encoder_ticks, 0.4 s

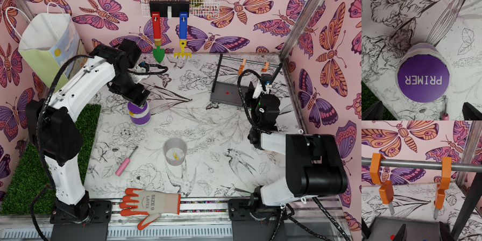R joints 1 89 28 53 8 -2, 424 -326 174, 98 -13 -14, -13 -99 4, 34. L joints -24 114 106 -75 1 9, 374 136 158, 12 -8 -99, -53 -85 0, 87. Camera -93 -21 849, 47 -2 -88, -2 -100 2
2058,3063,2364,2656,2140,2027,34,1771,3350,3258,1199,2057,2147,87

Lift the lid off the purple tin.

2040,3070,2391,2640,2163,2052,35,1771,3350,3258,1199,2057,2147,88
